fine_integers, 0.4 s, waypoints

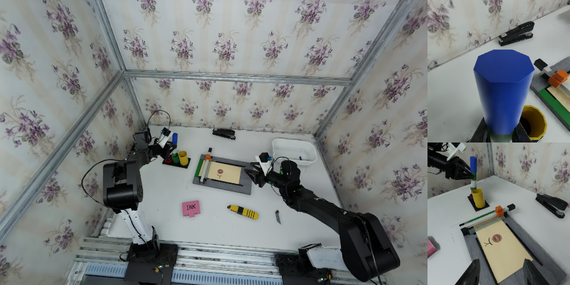R 337 -81 185, 57 77 -28, 79 -61 -6, 43. L 476 306 138, 69 -56 -46, -63 -78 1, 24. Camera -127 58 889, 65 4 -76, 7 -100 1
33683,-8146,18524,-19407,-8986,-14124,4340,47568,30580,13844,22829,-8013,13854,2389

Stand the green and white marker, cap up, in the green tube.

33699,-8167,18515,-19487,-8929,-14137,4428,48086,30206,12809,22852,-7930,13700,1712
